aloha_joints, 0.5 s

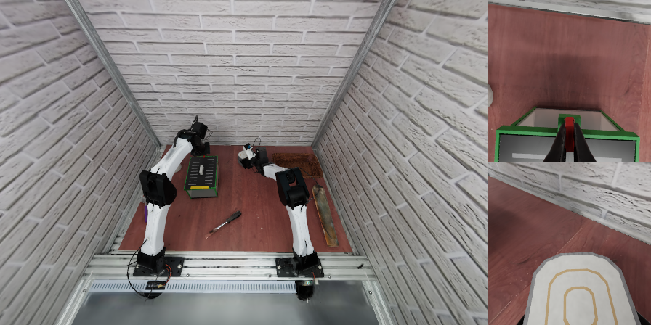R joints 17 136 94 12 -20 -11, 591 -70 52, 67 55 -49, 63 -77 -1, 72. L joints -15 137 138 -65 -10 -21, 553 183 144, 46 4 -89, 13 -99 2, 8. Camera -52 -55 810, 62 -1 -78, 0 -100 1
[-0.267, 2.385, 2.408, -1.128, -0.168, -0.360, 0.09, 0.289, 2.380, 1.639, 0.210, -0.347, -0.199, 0.76]

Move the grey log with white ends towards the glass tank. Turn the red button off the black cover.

[-0.265, 2.368, 2.375, -1.105, -0.146, -1.177, 0.05, 0.256, 2.296, 1.682, -0.042, -0.659, -0.444, 0.71]
